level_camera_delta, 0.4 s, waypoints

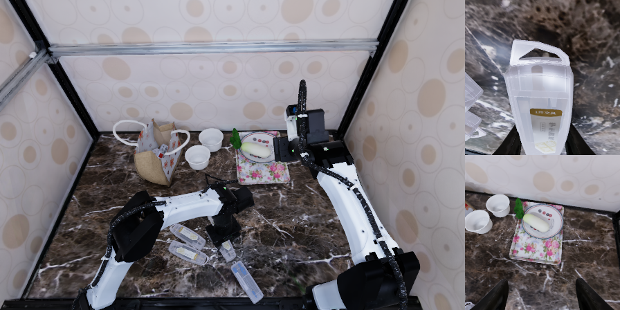R 162 579 532, -12 66 74, 98 -1 18, 71. L -32 864 345, 1 99 -16, 87 7 49, 42. Camera 882, 0 76 65, 100 0 0

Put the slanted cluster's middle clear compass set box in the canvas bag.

R500500500500500500501 L485445519503504498473
